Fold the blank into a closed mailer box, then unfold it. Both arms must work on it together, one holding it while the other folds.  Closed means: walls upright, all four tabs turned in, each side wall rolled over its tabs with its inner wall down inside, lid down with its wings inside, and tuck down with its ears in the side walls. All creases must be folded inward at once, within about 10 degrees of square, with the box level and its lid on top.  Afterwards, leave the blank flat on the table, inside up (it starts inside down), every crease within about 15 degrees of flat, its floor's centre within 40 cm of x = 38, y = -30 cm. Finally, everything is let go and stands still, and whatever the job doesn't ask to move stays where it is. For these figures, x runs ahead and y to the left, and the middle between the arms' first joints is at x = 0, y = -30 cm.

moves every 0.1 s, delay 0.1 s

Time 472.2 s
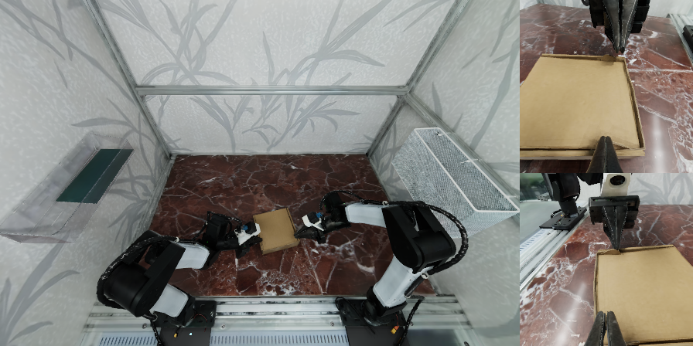C550 R533679321408532478479506598000 L501684319589540520523497403000

R500503510507501498500 L505486498504504495500
R500502510507501498500 L505486498504504495500
R500502510507502498500 L506486498504504495500
R500502510507502499500 L506486498504504495500
R500503510507501499500 L505487498504504495500
R500502510507501499500 L505487498504503495500
R500502510507501498500 L505488498504503496500
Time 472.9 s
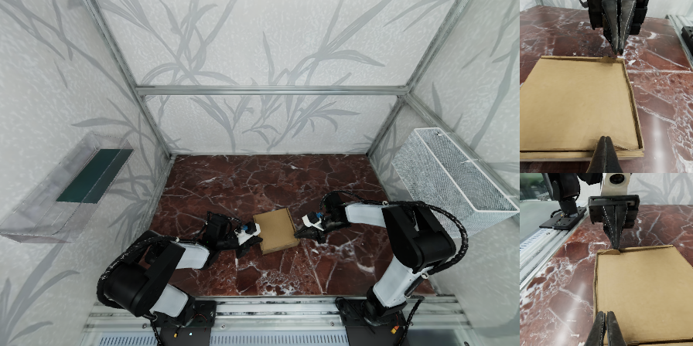C550 R533679321408532478479506598000 L502684319590539520523497403000

R500502510506502498500 L504489498503503496500
R500502510506502498500 L504489499503503496500
R500502510507502498500 L504489499503503496500
R500502510507501499500 L504489499503503496500
R500502510507501499500 L504489499503503496500
R500502510507501499500 L504489499503503496500
R499502510507501498500 L503490500503502497500
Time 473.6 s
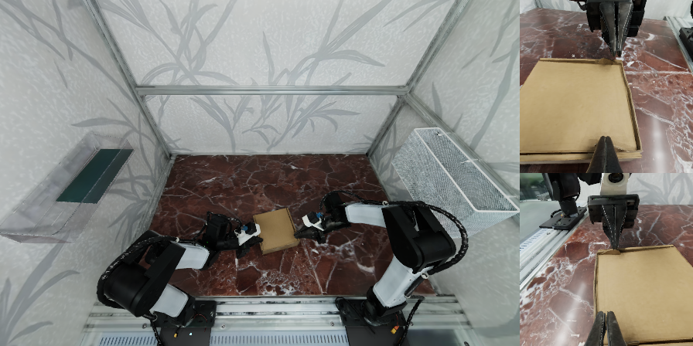C550 R533679321408532478479506598000 L502683318591538519521497402000

R500502510507502498500 L502492501503501498500
R500502510506502498500 L502494501
R500502511507502499500 L501494501
R500502510507501499500 L501494501
R500502510507501499500 L501495501
